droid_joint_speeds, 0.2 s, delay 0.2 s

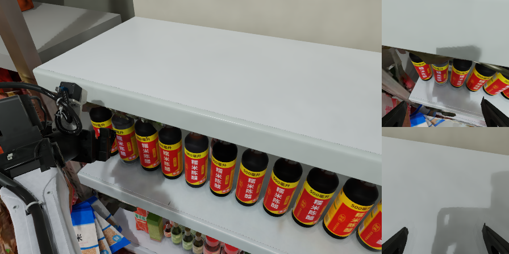R joints -19 67 103 -69 -15 -11, 274 -275 420, 85 -1 -52, 0 -100 2, 92. L joints 42 47 50 -37 39 23, 257 323 264, 90 -3 -43, -3 -100 0, 92. Camera -132 39 638, 76 12 -64, 16 -99 0

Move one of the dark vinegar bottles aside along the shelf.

[0.00, 0.00, 0.00, 0.00, 0.00, 0.00, 0.00, -0.63, -0.43, -0.32, 0.19, -0.42, -0.31, 0.00]
